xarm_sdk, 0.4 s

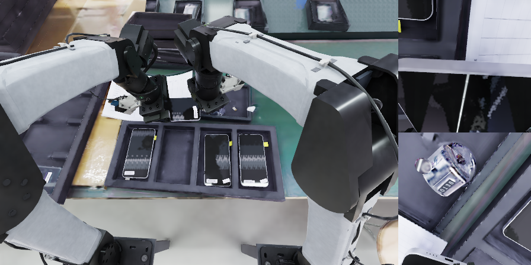R 379 7 109, 19 4 -98, -83 -52 -18, 7. L 376 125 100, 21 -27 -94, 97 16 17, 76. Camera 50 2 551, 48 4 -88, 4 -100 -3
right.set_servo_cartesian([378.5, 7.4, 109.2, -169.7, -3.9, -58.6])
right.set_gripper_position(65)
left.set_servo_cartesian([376.2, 124.5, 100.3, 169.8, 17.3, 96.0])
left.set_gripper_position(705)

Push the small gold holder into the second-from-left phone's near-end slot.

right.set_servo_cartesian([379.7, 5.0, 92.4, -171.7, -3.4, -59.4])
right.set_gripper_position(0)
left.set_servo_cartesian([376.2, 124.5, 100.3, 169.9, 17.3, 96.1])
left.set_gripper_position(550)
